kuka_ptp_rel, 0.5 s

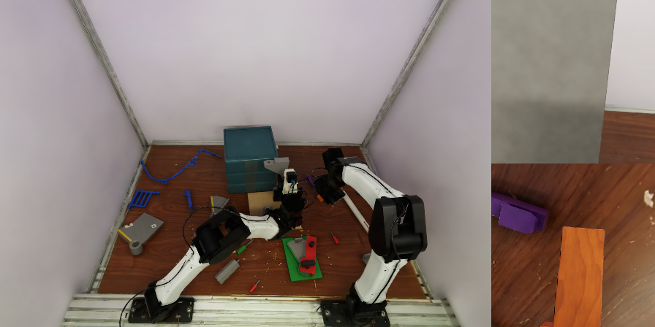R joints 5 105 81 -56 -1 61, 384 -261 84, 17 3 -98, -81 -57 -16, 30. L joints -60 138 91 52 -65 3, 428 -101 159, 99 11 2, 11 -99 2, 22. Camera -110 35 874, 64 1 -77, 2 -100 0

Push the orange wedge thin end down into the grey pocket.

R: PTP_REL {A1 -2.62, A2 7.88, A3 13.33, A4 -10.08, A5 -11.90, A6 3.07}
R: GRIP(0.0)
L: GRIP(0.0)
